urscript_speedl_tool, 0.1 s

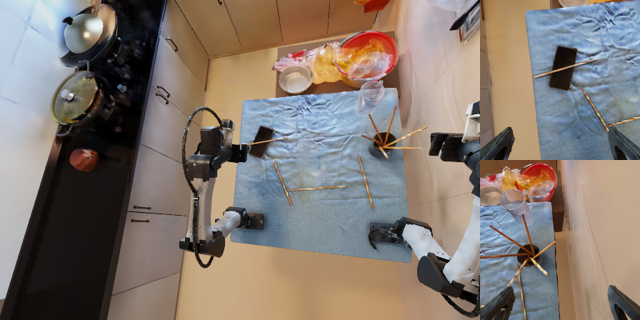R 383 712 226, 13 75 65, 99 -3 -17, 93. L -258 785 287, 14 86 48, 98 -4 -22, 93. Camera 1060, -28 92 28, 96 29 0

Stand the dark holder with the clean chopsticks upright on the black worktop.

speedl(in_tool([0.022, -0.004, -0.056, -0.11, 0.43, 0.13]), a=5) # right
rq_move(0) # right
speedl(in_tool([-0.028, 0.130, 0.066, -0.19, 0.24, 0.14]), a=5) # left
rq_move(0) # left
